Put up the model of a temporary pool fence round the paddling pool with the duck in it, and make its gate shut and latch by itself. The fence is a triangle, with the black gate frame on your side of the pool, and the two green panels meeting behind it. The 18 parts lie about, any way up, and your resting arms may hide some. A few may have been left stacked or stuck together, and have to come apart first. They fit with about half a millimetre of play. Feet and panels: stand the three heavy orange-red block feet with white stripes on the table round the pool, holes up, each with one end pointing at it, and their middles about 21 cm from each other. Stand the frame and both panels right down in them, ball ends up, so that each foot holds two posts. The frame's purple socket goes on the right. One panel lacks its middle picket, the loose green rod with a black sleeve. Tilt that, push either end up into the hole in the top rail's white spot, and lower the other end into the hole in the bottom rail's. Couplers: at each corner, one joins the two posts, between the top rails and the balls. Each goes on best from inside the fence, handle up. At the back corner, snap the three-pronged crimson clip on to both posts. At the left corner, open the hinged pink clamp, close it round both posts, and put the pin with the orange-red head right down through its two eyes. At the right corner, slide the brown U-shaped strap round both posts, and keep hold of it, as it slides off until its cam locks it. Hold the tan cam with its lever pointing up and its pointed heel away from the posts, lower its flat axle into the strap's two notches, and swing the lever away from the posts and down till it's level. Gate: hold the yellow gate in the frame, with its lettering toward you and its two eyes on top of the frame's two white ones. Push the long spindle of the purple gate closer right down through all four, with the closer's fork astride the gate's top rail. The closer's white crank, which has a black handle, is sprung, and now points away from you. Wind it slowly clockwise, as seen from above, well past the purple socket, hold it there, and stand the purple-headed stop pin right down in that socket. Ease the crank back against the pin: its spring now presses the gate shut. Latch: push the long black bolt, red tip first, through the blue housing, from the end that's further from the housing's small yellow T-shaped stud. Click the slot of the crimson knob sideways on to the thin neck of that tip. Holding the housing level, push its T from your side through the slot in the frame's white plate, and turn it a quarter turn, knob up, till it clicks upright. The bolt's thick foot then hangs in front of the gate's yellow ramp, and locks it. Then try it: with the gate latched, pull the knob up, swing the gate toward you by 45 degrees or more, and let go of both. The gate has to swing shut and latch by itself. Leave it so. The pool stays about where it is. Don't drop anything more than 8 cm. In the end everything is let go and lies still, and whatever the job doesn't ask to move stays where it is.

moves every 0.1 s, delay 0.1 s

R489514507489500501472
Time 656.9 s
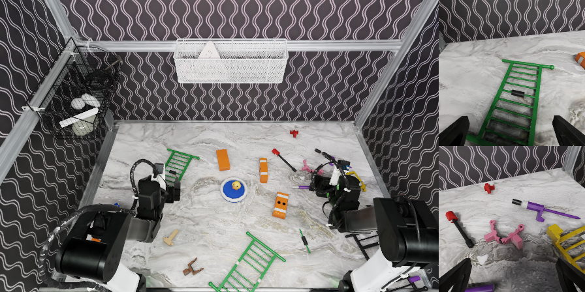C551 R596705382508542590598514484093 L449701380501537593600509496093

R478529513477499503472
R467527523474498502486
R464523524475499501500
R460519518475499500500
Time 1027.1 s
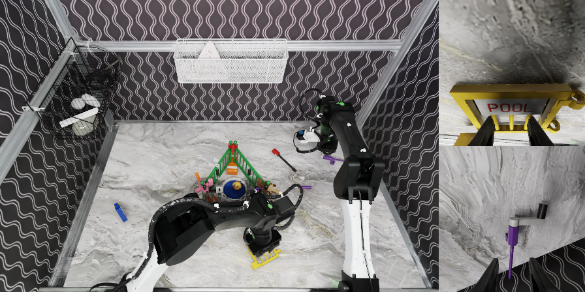C551 R604703409529595511538478590034 L534721318513597479590498544037

L500500500500500500491
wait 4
R498495515513495513505
R496489530525490527505
R508483516529491530500
R522468507534493526500
R515483501524495517500
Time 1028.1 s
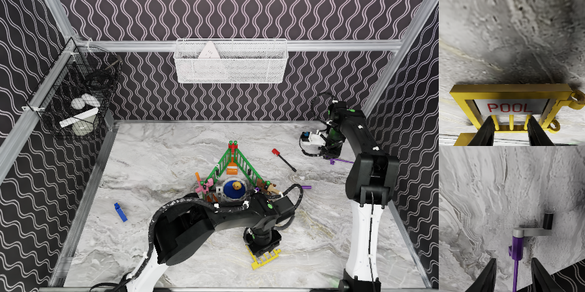C551 R608707406505597523543477587039 L534721318513597479590498544037

R500505504514494511500
R488512512508494506500
R484513507504494505500
R489508506503496503500
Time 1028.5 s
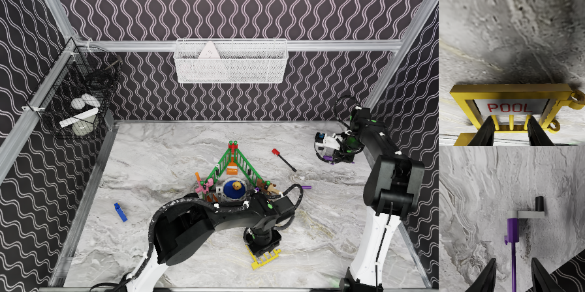C551 R611706406497594534543471585039 L534721318513597479590498544037

R492506504502497502500
R493507502501498502500
R493507501500498502500
R493506500
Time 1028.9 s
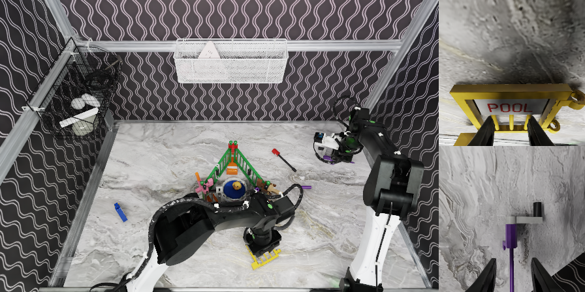C551 R610707407496593535542470585039 L534721318513597479590498544037

R495504501
R497504500
R499502500
R501502499
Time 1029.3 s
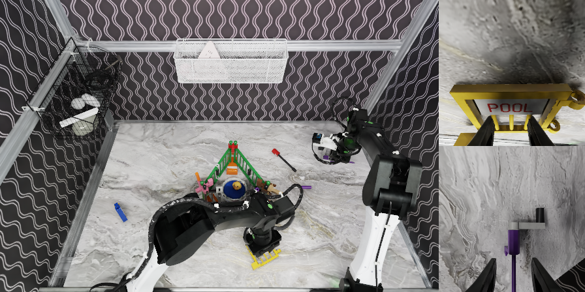C551 R609707407495593536542470586039 L534721318513597479590498544038

hold
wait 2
R500509507502499500500
R499517514503499500500
R498522514
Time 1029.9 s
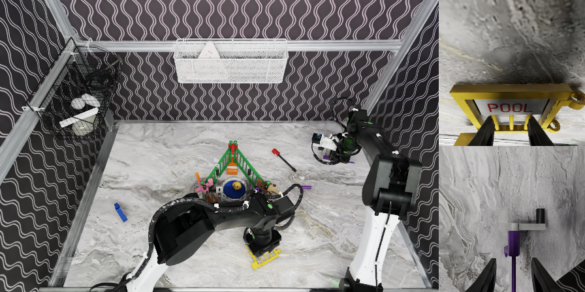C551 R609709408494593536541469586039 L534721318513597479590498544038

R498521512
R497516509501499500500
R497512507
R497507505
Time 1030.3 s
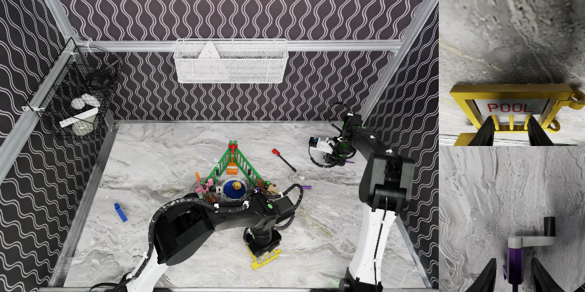C551 R609717410494593536541470586039 L534721318513597479590498544038

R498502503
R498499503
R499498502
R499498502
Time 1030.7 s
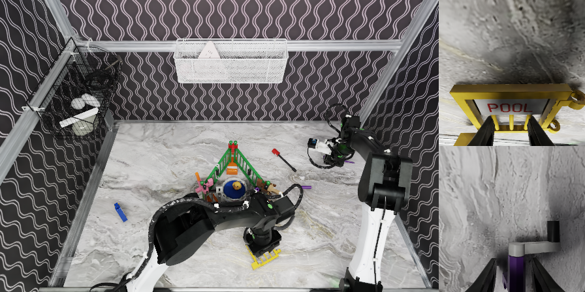C551 R608718411494593536540469586039 L534721318513597479590498544038

R498498501
R499498501
R499499501
hold
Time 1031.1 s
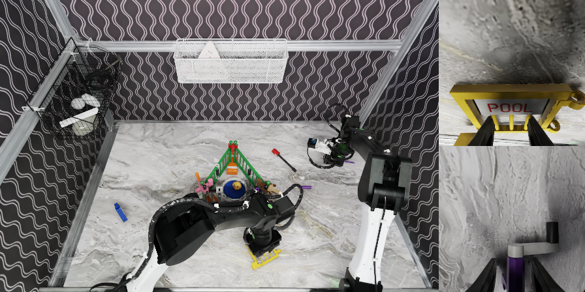C551 R608718411494593536540469586039 L534721318513597479590498544038

hold
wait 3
R500499500499500500468
R500499500499500500468
R500499500499500500484
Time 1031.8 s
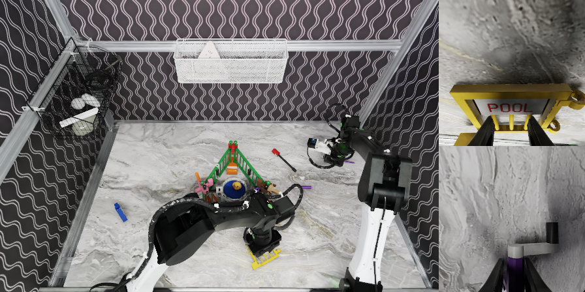C551 R608718411494593537540469586020 L534721318513597479590498544038

R500499500499500500492
R500499501500500500492
R500499501500500500492
hold
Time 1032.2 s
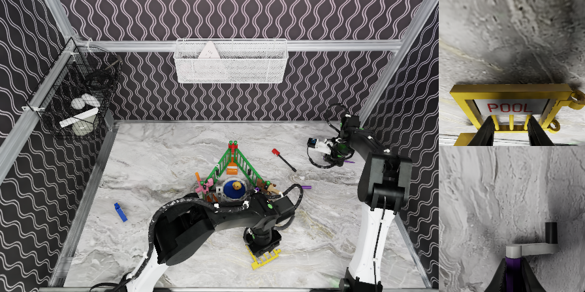C551 R608718411494593536540469586016 L534721318513597479590498544038

hold
hold
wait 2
R497494490495500502490 L493493497499500503490
R493487481491499504490 L487486494497500506490
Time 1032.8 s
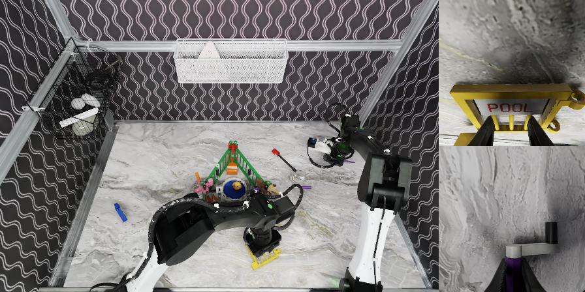C551 R608718411493593535540470587016 L534721318513597479590498544038

R483474480493496508490 L485476493497500507490
R475463481496493512490 L486466494497500506490
R461463463494490517490 L500457500500500499490
R451461446492488520490 L511449505503500493490
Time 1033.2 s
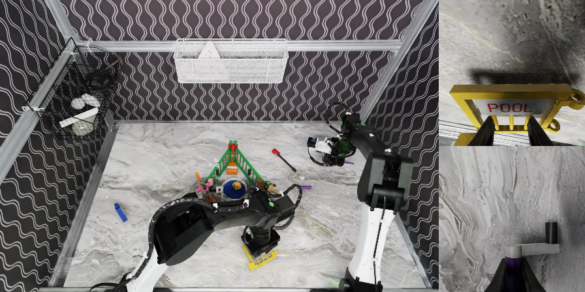C551 R602714406483595527539482590016 L531718316506597475590505544038

R445463431491487523490 L511456505504500493490
R443469423489487525490 L507466503503500494490
R444477422488488526490 L501477501502500496490
R446481423489489526490 L498482500
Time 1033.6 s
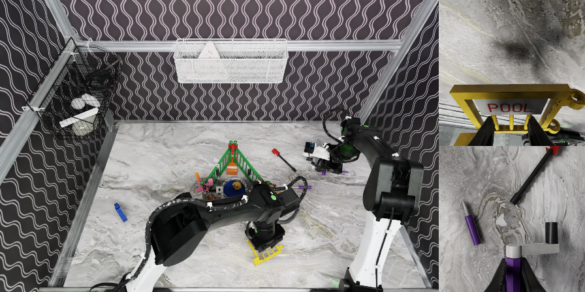C551 R587706385460591514530499595016 L534711318511597477590500544038

R446483423489490527490 L499483500
R447484422489491527490 L499483500
R450486424490492528490 L500485500
R452488424491494528490 L500490500
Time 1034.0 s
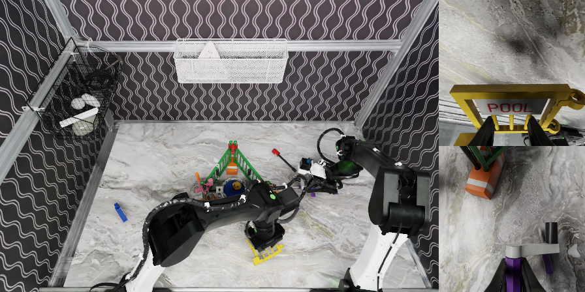C551 R571705362439579498519518597016 L534708318513597478590498544038

R461498426492495523490 L500496500
R468507429493496517490
R479513448493498511490
R487516465493499508490
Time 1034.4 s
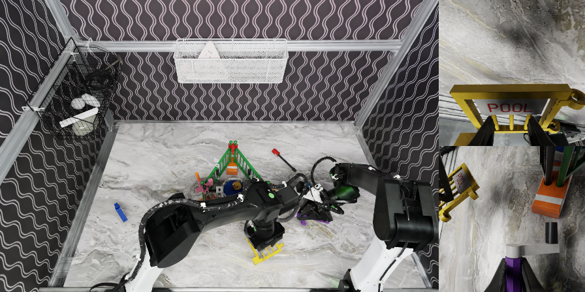C551 R562708341427567486511532594016 L534707317513597479590498544038

R494509485496501505490
R496504491498501504490
R497500493498501503490
R497498493498501503490
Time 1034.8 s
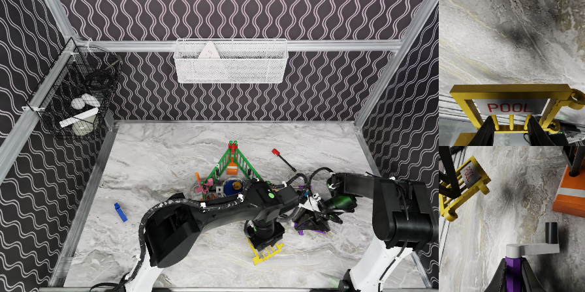C551 R560712337425564484509535593016 L534707317513597479590498544038

R497498492498501503490
R497498491497501503490
R498498492498500502490
R499497496
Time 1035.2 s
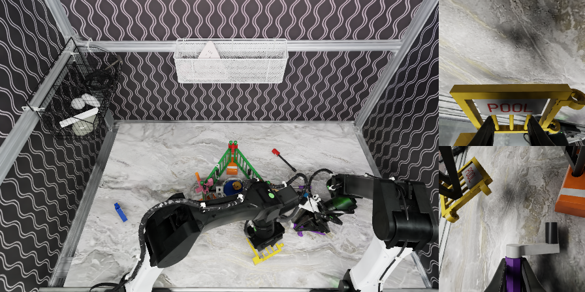C551 R559712335424562483509536593016 L534706317513597479590498544038

R500497497
R500497497
R500498497
R500498498
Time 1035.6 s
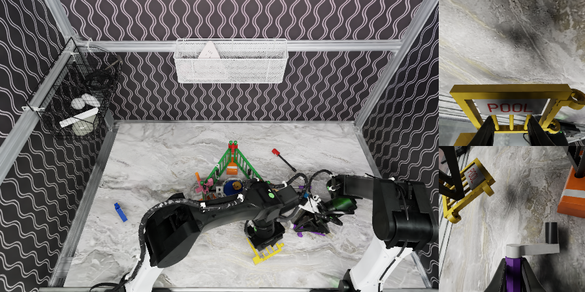C551 R559712335423562483509536593016 L534706317513597479590498544038

R501498499
hold
hold
hold
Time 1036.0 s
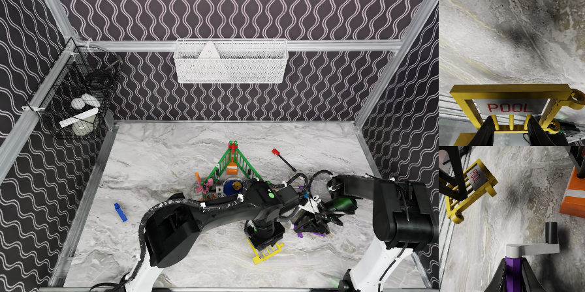C551 R559711334423562483508537593016 L534706317513597479590498544038

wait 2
R500504502501501500490
R500506503
R499509504502501501490
R499510505501501502490
R499512503
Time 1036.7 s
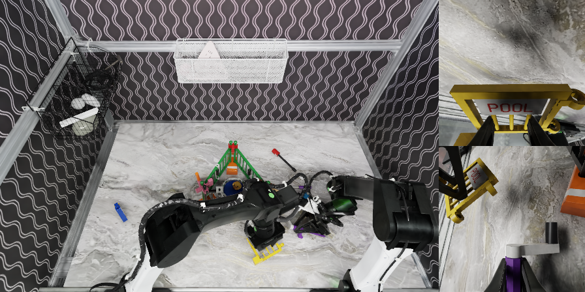C551 R559712334423561483508536593016 L534706317513597479590497544038

R500513502
R500511502
R500508503
R500507503
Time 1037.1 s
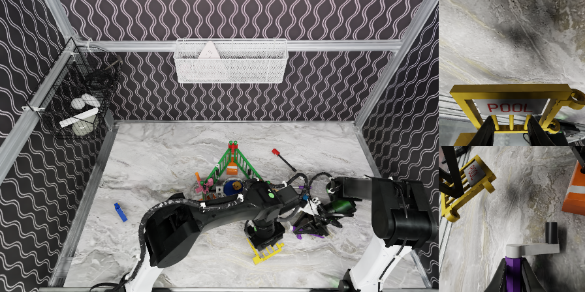C551 R559713334422561483508536593016 L534706318513597479590497544038

R500506503
R500506502
R500505502
R500503501
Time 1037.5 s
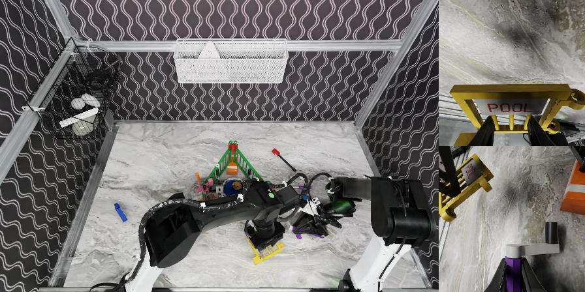C551 R559714334422560483508537593016 L534706318513597479590497544038

R500502501
R500502501
R501502501
R501502501
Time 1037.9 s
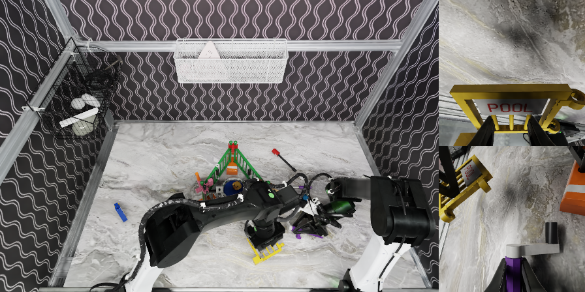C551 R558715335421560484508537593016 L534706318513597479590497544038

R501502500
R501502500
R501502500
R501502500
R501502500
R501502500
R501502500500500499514
R501502501500500499514
R501501500499500499511
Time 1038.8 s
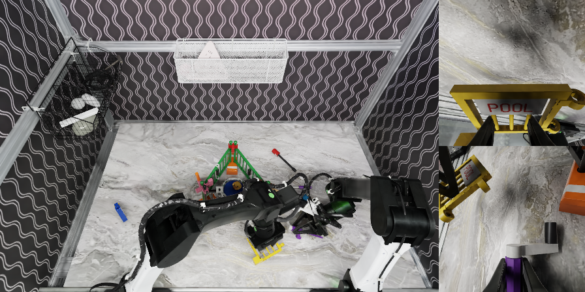C551 R559715335422560484509535593028 L534706318513597479590497544038

R500498498
R499497498
R499496498
R499496498
R500497498
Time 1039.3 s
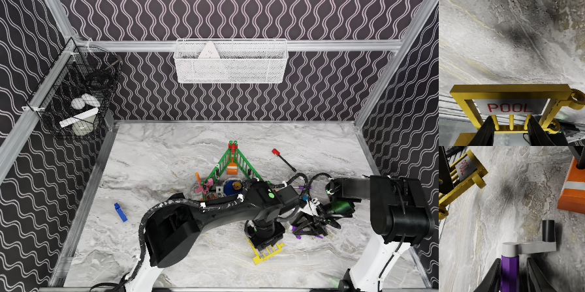C551 R559716335422561484509536593029 L534706318513597479590497544038

R500497499
R500497500
R500498501
R500498502
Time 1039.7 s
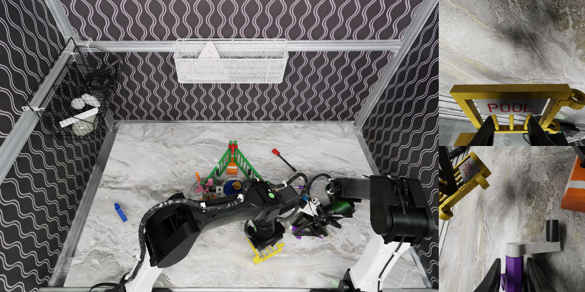C551 R559715334422560483509538592029 L534706318513597479590497544038

hold
hold
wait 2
R505493494498498500510 L484485509503503500490
R510487487495496501510 L469469518506506499490
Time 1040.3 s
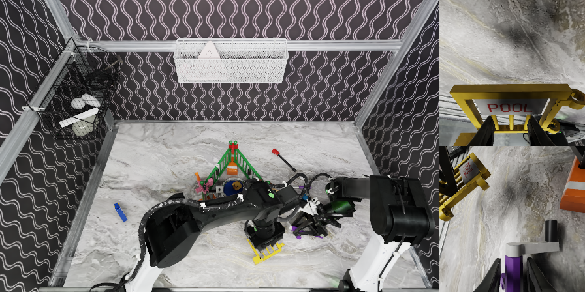C551 R559715334422560482509538592033 L534706318513597479590497544038

R518483488494496499506 L455449524510507495490
R522482489494495498500 L444433530513507492490
R526479477489491492500 L438431530518510489490
R529475464483486488500 L438437528521513489490
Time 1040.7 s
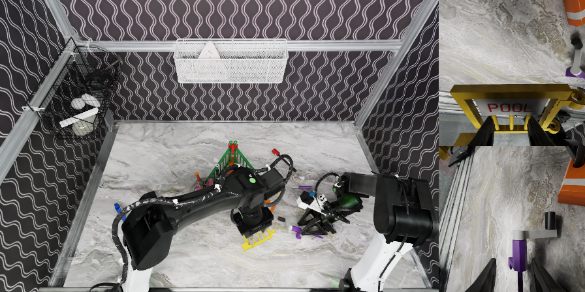C551 R565710334423561479509542590039 L523687327524597489590482539038

R529466463485482475500 L434452530526519491490
R530458469490479465500 L433460536530523492490
R524460480494481454500 L426476538532523497490
R518469484493485446500 L422485539534522501490
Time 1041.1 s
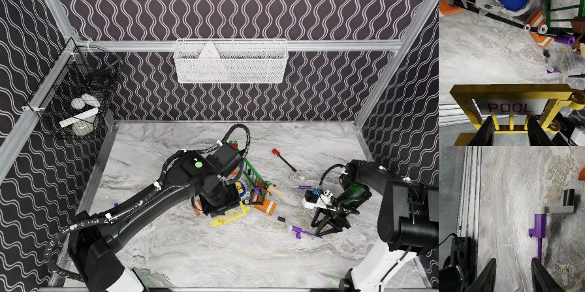C551 R572698329448578464506545589039 L501672337534593509591465520038

R512483491495494441500 L426496528528515505490
R510490499501500438500 L432500519523509506490
R503490515516508440500 L459501511516506504490
R495488528529512443500 L481500507511506503490
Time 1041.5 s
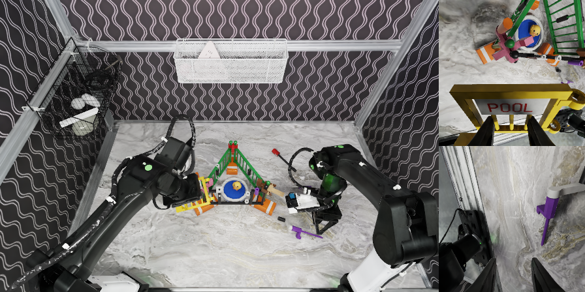C551 R571694328495592460517540590039 L480672343532591525593465507038

R476497537540513454500 L497498506508506501490
R459507542545513463500 L500499506506504501490
R450526528538506475500 L500499505505502500490
R446537516531500484500 L500499504504502500490
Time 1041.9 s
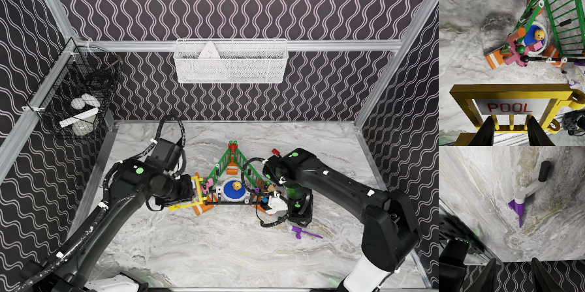C551 R557694334539592493528495596039 L477672344532591528594467502037

R475534507519500489500 L500499504503501500490
R503529503510503491500 L500498502
R515517506506505494500
R511510508505503496500
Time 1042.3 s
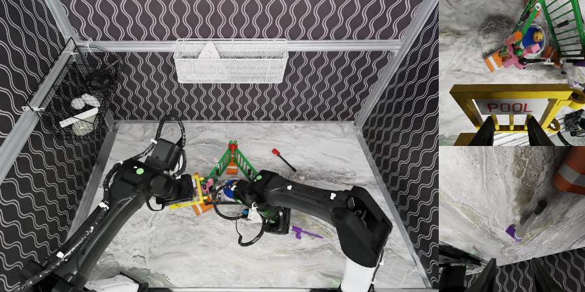C551 R552703333549587502526483595039 L477671345532590530594466500037

R503506508505500499500
R501505507504499499500
R502505506504499499500
R501504506504499498500
